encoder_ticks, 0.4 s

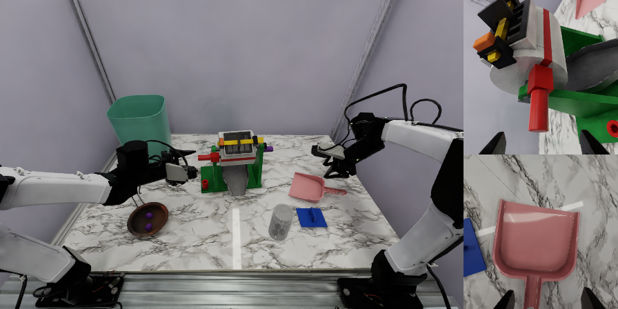R joints -1 93 74 -56 -22 -74, 349 -348 132, 26 37 -89, 94 -30 15, 53. L joints -32 80 34 33 21 71, 319 130 193, 59 -78 -21, -42 -8 -90, 60. Camera -176 7 636, 77 -1 -64, 0 -100 1
2034,3108,2885,1414,1796,1207,53,1687,2955,2433,2421,2289,2857,60

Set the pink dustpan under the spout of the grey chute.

1969,3171,2879,1356,1890,1230,52,1687,2955,2433,2421,2289,2857,60
